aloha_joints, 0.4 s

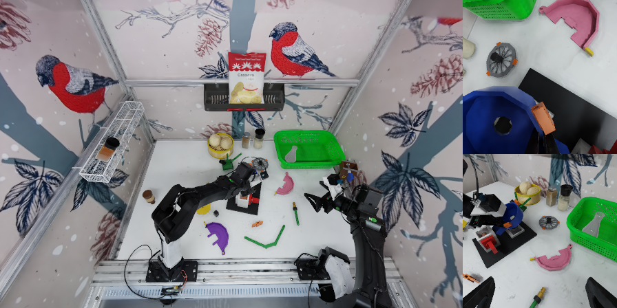R joints -27 44 39 -35 -55 -35, 249 -277 227, 76 53 -38, 57 -82 1, 93. L joints -44 106 71 -11 0 32, 358 -37 100, 49 -47 -73, -87 -34 -36, 5. Camera -127 74 901, 65 -1 -76, -1 -100 1
[-0.764, 1.856, 1.233, -0.189, 0.002, 0.560, 0.05, -0.471, 0.762, 0.677, -0.611, -0.955, -0.607, 1.00]

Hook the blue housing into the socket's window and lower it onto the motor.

[-0.734, 1.964, 1.438, -0.458, 0.082, 0.524, 0.00, -0.471, 0.762, 0.677, -0.611, -0.955, -0.607, 1.00]
